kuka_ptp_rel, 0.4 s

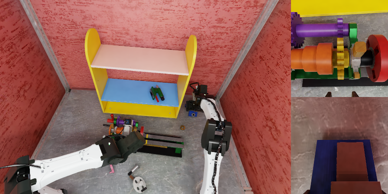R joints -5 143 124 -46 -2 -4, 584 -355 54, 43 -1 -90, -2 -100 0, 72. L joints -58 88 68 -39 -35 -44, 278 41 185, 71 -5 -70, -7 -100 0, 22. Camera -60 -33 882, 66 0 -75, 4 -100 3

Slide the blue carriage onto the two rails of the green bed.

R: PTP_REL {A1 0.02, A2 -0.73, A3 5.78, A4 -6.30, A5 -0.44, A6 0.36}
R: GRIP(30.8)
L: GRIP(22.4)
